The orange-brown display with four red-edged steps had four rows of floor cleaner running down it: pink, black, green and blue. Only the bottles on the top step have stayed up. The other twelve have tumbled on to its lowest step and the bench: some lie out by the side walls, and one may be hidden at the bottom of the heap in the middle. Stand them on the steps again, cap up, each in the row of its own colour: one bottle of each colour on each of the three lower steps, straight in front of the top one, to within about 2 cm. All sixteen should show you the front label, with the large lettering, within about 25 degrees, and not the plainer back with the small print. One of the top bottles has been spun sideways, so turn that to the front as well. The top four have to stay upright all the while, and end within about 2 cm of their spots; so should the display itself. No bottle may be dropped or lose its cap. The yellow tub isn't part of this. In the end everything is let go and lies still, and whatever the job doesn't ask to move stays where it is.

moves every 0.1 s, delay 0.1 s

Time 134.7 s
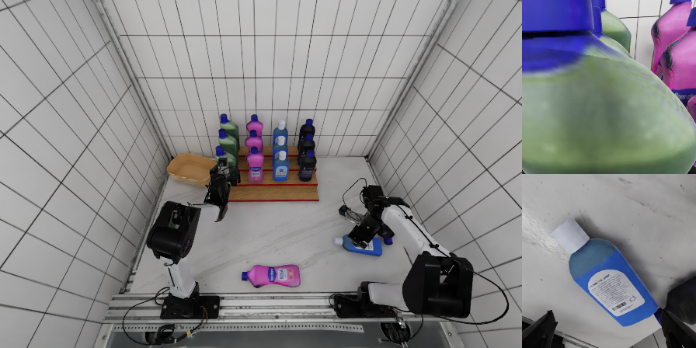C550 R597703334508600505569491572092 L461677409498504600600502502079

R496513501496468506500 L501493500503500499490
R496513501496469506500
R496513500496469506500 L501502501
R496512500496472506500 L501502501
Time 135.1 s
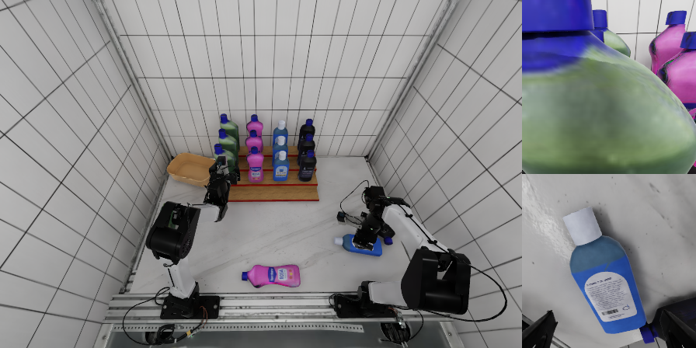C550 R598706334505600504543495590092 L461673409498499600600500502079

R496512500496475506500 L501502501
R495510500496479506500 L501502501
R495510499497482506500 L500502501
R494507500498488505500 L500502501
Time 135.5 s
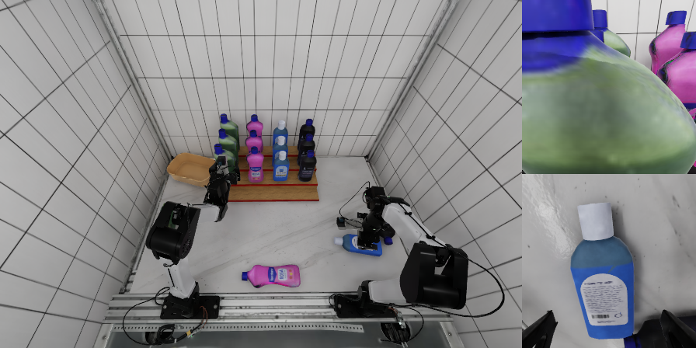C550 R598708334503600502525497597092 L461673409498499600600500502079

R494506500498493505500 L500502501
R494506499498496505500 L500502501
R494506499498497505500 L500502501
R494506499498498505500
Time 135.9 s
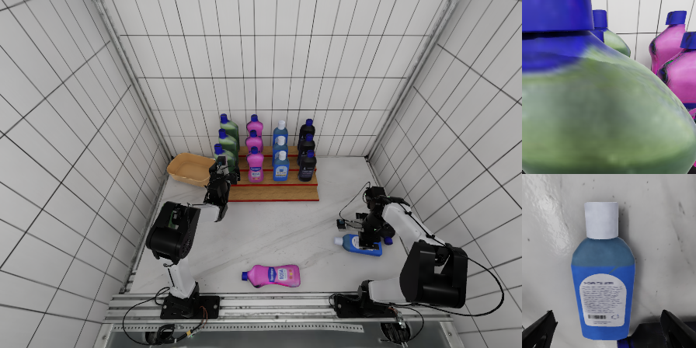C550 R598708335503600502518498598092 L461673409498499600600500502079

R494505499498499504500
R496503499499500503500
R498502499
hold
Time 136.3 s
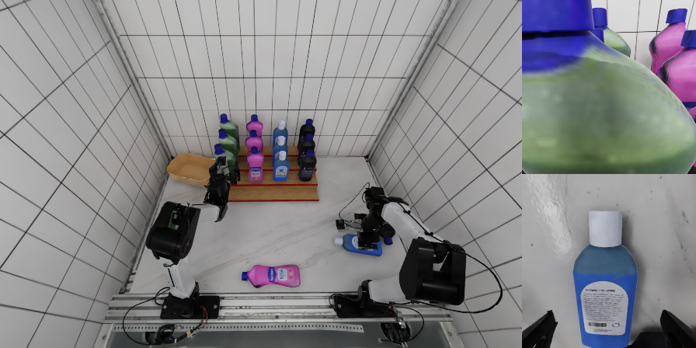C550 R597709334499600501517499599092 L461674409498500600600500502079

hold
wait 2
R499499499500500498500 L500499504
R497499498500500496500 L500499508
R497508498501500494500 L500503517500502500490
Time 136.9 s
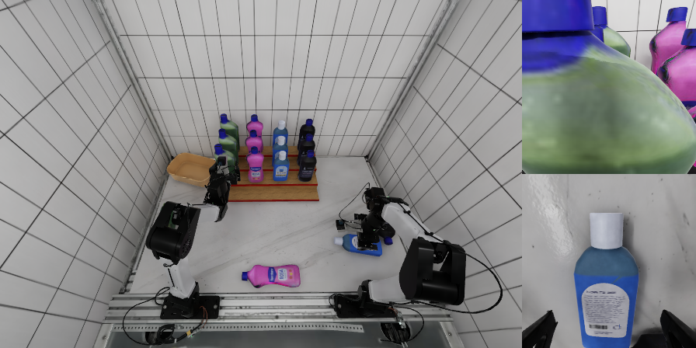C550 R597710334499600500517500599092 L462673410498500600600500502079

R497515498501501493500 L501509524
R501524500502502493500 L500523528498503500490
R504527504503502495500 L500534528496503500490
R505529507503502496500 L500538522497503500490
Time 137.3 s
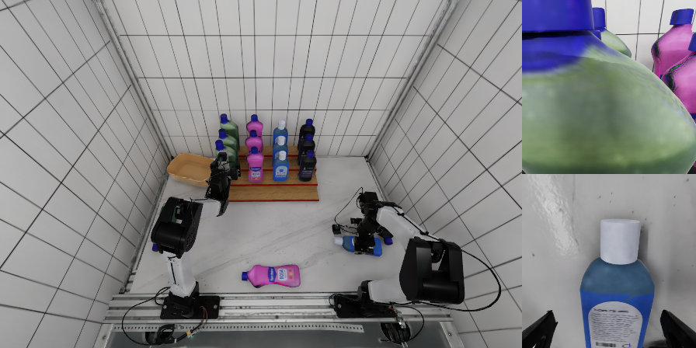C550 R595715332502600499516501599092 L462675416499500600600500501079

R505528508503501496500 L501534518499503499490
R505521509504501496500 L502523511501503499490
R505515508504501497500 L501512506503502498490
R504508508503501497500 L500509503502501499490
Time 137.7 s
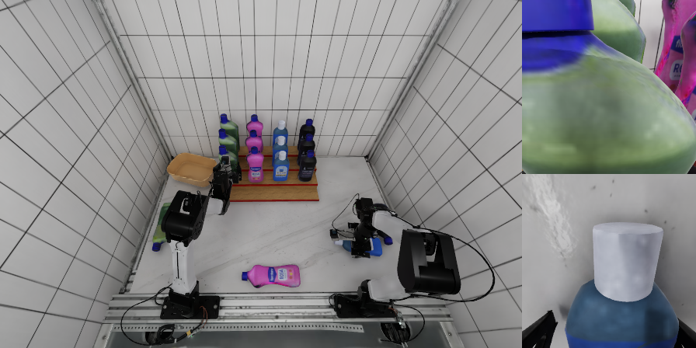C550 R596725332503600499517500599092 L462687421501505600600501499079

R504505507502501497500 L500518501498501500490
R503503505 L499526500495501500490
R503502503 L499534499492501501490
R503502502501501497465 L499539498490501501514
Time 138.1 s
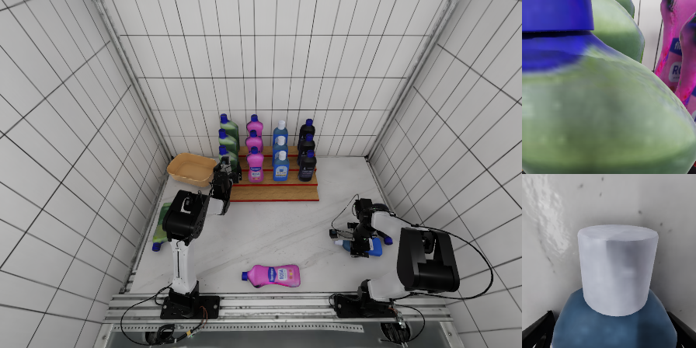C550 R596726333503600500517499599092 L462687421501504600600501499079

R503502502501501498465 L499543498488501502514
R503502502501501498481 L499546497487501502512
R503502502500501498486 L498557495483501503500
R503498503501501498486 L498559491482501503500
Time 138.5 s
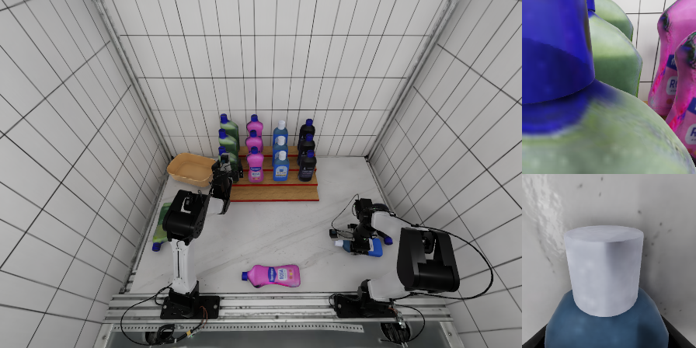C550 R596725333503600501517499599072 L462683422501499600600500499091

R503493504501501498486 L498556487483501503500
R503484505 L498548479485501503500
R503475506502501498490 L498542472486501503500
R503464507503501498490 L499531465488501502500
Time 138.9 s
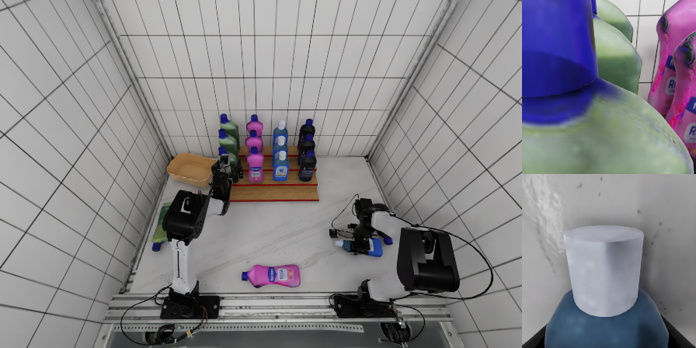C550 R596725333503600500517500599072 L462684419501499600600500499091

R503455507504500498490 L499518463492501501500
R496450503505500501490 L499514462493500501500
R490450499505501504490 L501518462493500501500
R477456496505501511490 L504524462491504502500
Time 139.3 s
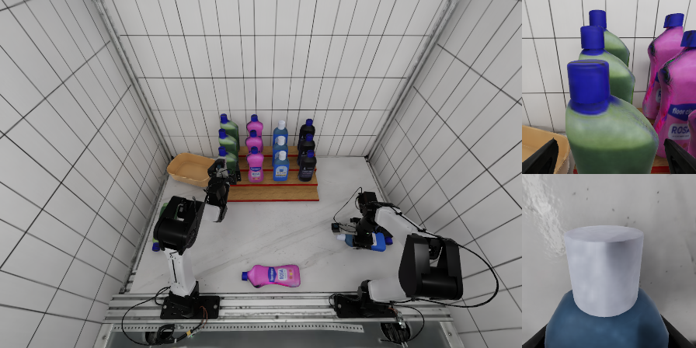C550 R596714336503600505518495598072 L461673409502489599600497498091

R466462494505500517490 L505527461490507502500
R458466496506500521490 L511533461488514504500
R454467498507500524490 L518536460487521505500
R451467501509500526490 L525544461485527506500
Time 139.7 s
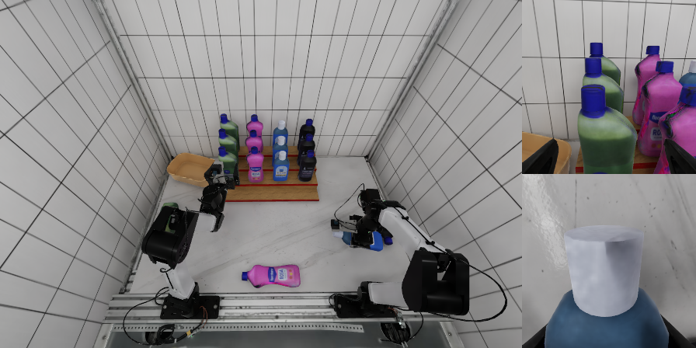C550 R586707334488599508519495598072 L463666397511482598599497489091

R450466503509501527490 L528549461484530507500
R448466503509500528490 L528553461482531507500
R447467502509500528490 L530555458482531507500
R447469501508499529490 L531554456482532507500
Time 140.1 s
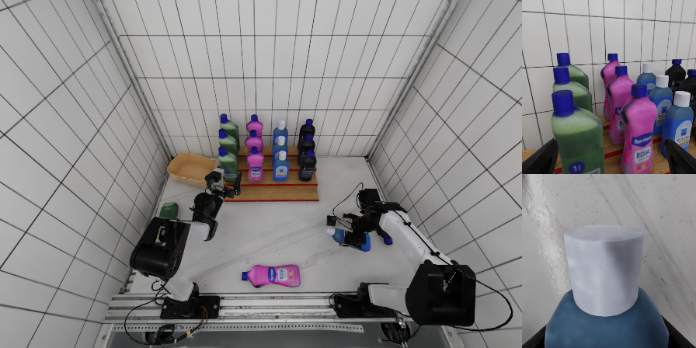C550 R574701334466593513521494598072 L470664386537481591593502463091

R446469501508499529490 L531555454481532507500
R446469503508498529490 L531554454481532507500
R445467504509498530490 L531554452481532507500
R445465506509498531490 L530556452480532507500
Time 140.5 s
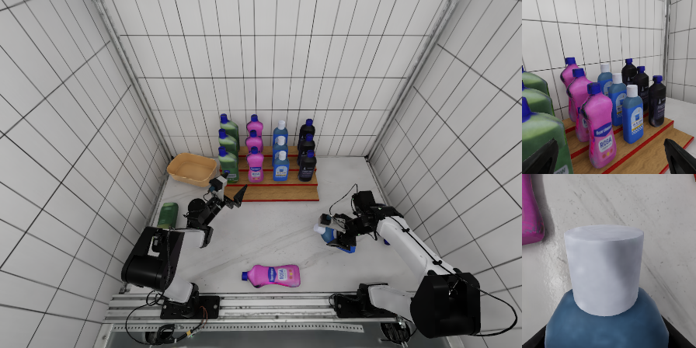C550 R560698332447583515521496598072 L479664373562482576578509438091

R446463506509497531490 L528556452479531508500
R445461507509496532490 L526554451479531508500
R445459507509495533490 L525553450479531508500
R445455507509494534490 L524555450478531508500
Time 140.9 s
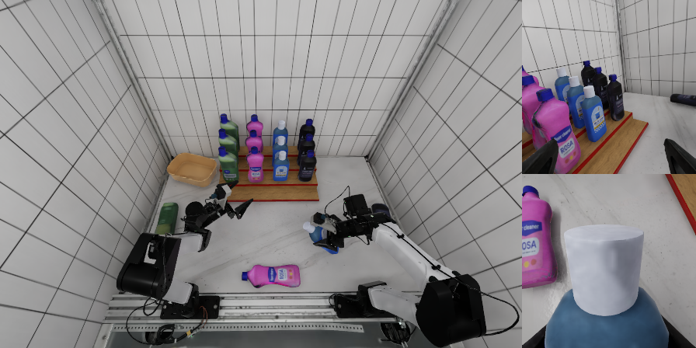C550 R547695332430570516521499598072 L487665360582484555557514419091

R446451507509493534490 L523556449478531509500
R447447507510492534490 L522554451478529508500
R447445506510491535490 L520551453478527508500
R449444504509490534490 L517548458478523507500
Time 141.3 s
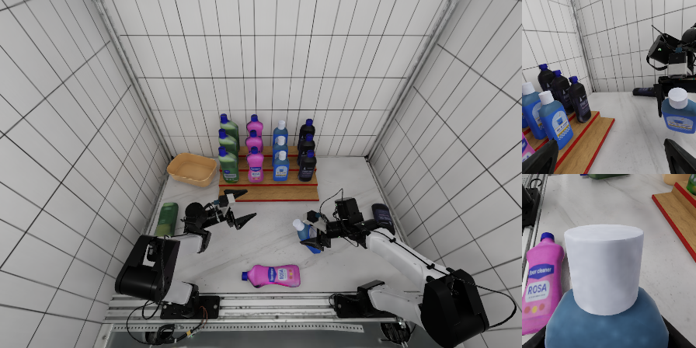C550 R534690332415551514518503598072 L493667348594489531532517407091

R450443502509489533490 L513546464478520507500
R456442501510489531490 L509544470478516507500
R461442500512490529490 L507543474478513507500
R473447500512492524490 L505542480478509507500
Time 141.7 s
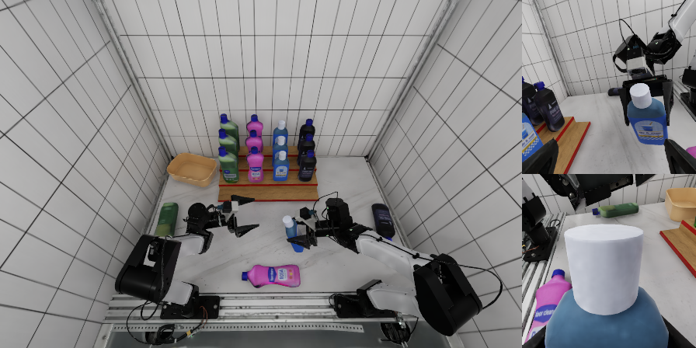C550 R523686333407534510513508599072 L496669341598492517518518403091

R479450499512493521490 L504540481479509506500
R481452498512493519490 L505540481479509506500
R481456497512493518490 L506539479479510506500
R482458495512493517490 L506539479478510507500
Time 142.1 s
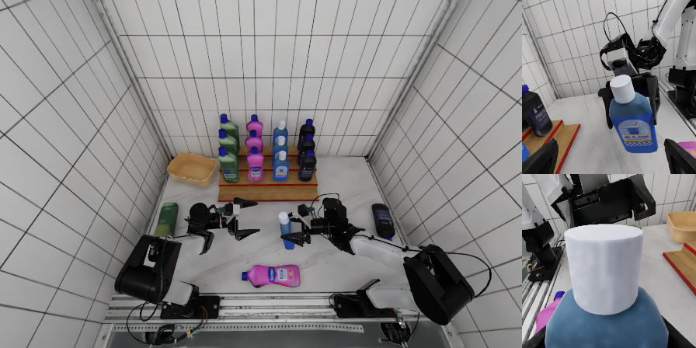C550 R516681333402521507509509599072 L498669337599493508509519402091

R487461496512494515490 L504539484478508507500
R489461496512495514490 L501539488478505507500
R489462496512495514490 L500537491478503506500
R489463495512495513490 L500536493478503506500
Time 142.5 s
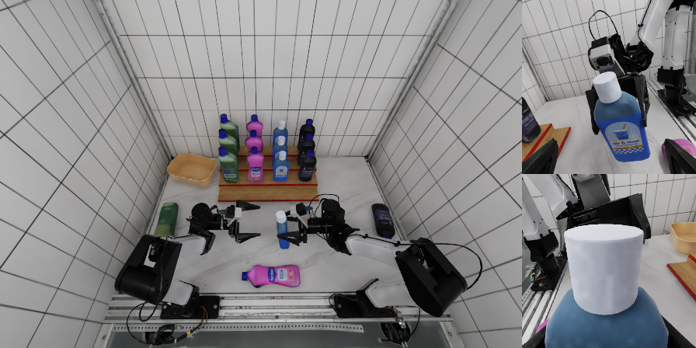C550 R514679333401516506507509599072 L499670334600494503504519402091

R489464495511495513490 L500536493479502506500
R489464495511495514490 L500536493478502506500
R490464495511495514490 L500534494479501506500
R493466495512496512490 L500527496482501505500
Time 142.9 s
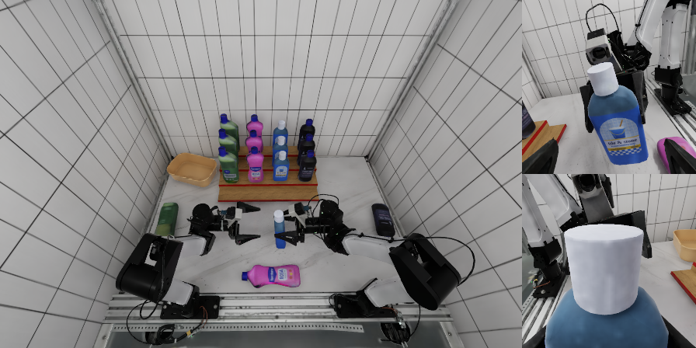C550 R511678333401511504505510599072 L499674333600496502502513401091

R496466495512497511490 L500518498487501504500
R497467496512497510490 L500512499491500502500
R497469496512497509490 L500508499494500502500
R497470496512497509490 L500505499496500501500
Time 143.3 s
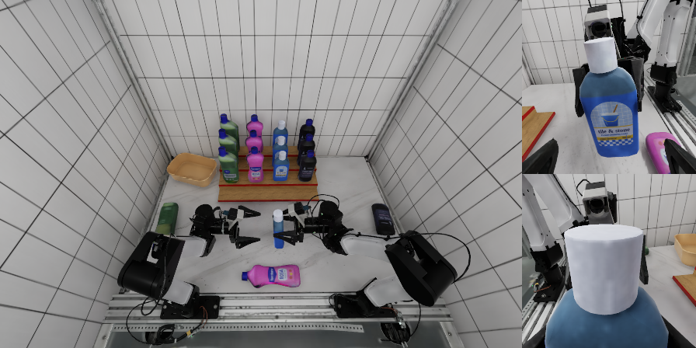C550 R510677333400508503504510599072 L499679332600499501501502400091

R497471496512497508490
R497472497511498508490 L500498500
R498476498509499507490 L500497500
R499478500508500506490 L500497500
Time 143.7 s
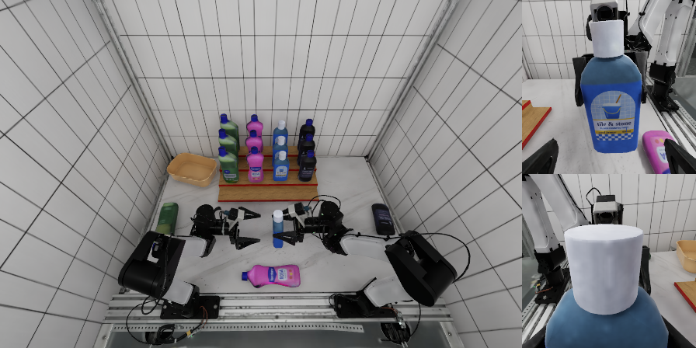C550 R510674332400505501501506600072 L499680332600500501501499400091

R500482501506500504490 L500497500
R500487501505500503490 L500498500
R500494502 L500498500
R500501502 L500498500
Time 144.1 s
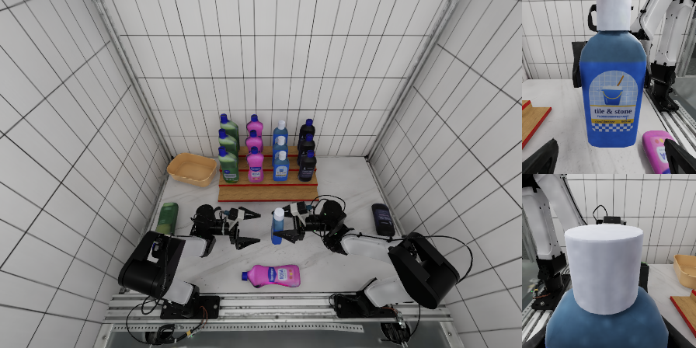C550 R509669331400500500500499600072 L499680332600500501501499400091

R500504502 L500498500
R500504502 L500498500
R500504502 L500498500
R500504502
R500504502
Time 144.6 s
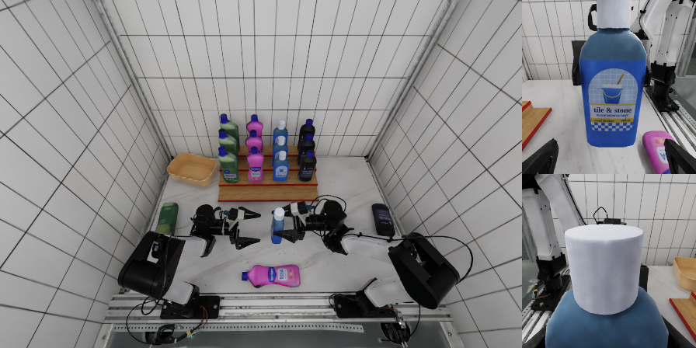C550 R509668331400500500500498600072 L499680332600500501501500400091

R500504501
R500504501
R500504501
R500504501
R500504501
R500504500
R500503500
R500502500
